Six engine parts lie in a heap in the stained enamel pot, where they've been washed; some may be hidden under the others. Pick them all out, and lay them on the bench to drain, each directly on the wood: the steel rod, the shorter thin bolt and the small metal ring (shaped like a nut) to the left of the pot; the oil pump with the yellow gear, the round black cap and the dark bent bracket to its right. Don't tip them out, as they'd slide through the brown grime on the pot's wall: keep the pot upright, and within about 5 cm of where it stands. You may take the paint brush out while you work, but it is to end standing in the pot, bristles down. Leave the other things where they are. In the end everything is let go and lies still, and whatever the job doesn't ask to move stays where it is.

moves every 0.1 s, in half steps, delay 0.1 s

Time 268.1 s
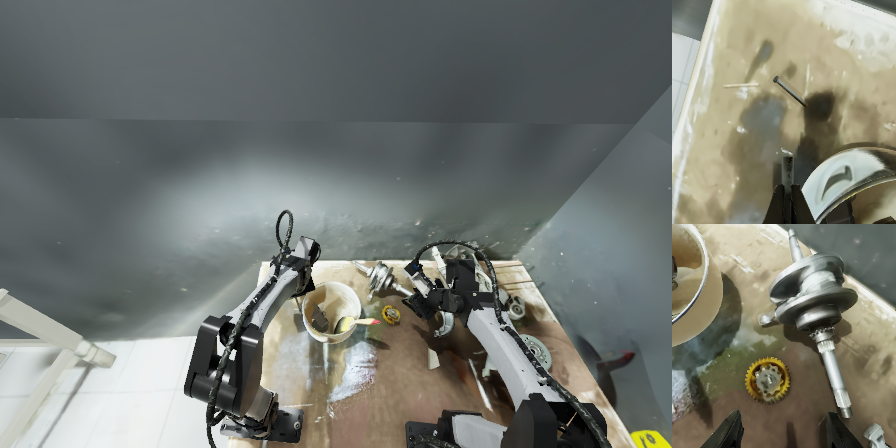C547 R559678347460577549575496566052 L470687354483594530591503541006

L426530504503490495495
L432536502503490495495
L457558502503492495495
L480576503502494493495
L495592505500494494495
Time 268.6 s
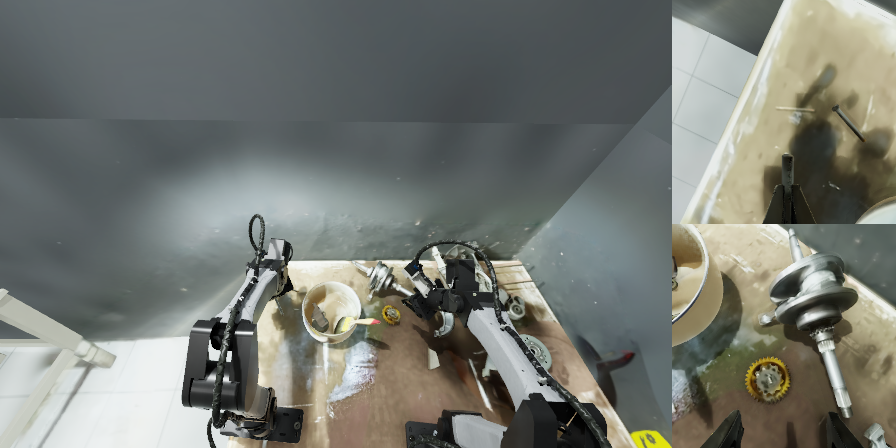C547 R559678346460578549575497566052 L457696354480594528587504550006

L500594506500494494495
L500586508505494495495
R471488500494502500500 L502568508507494494495
R443480497487504499500 L502554508507496494495
R431474496485504500500 L500540508507496494495
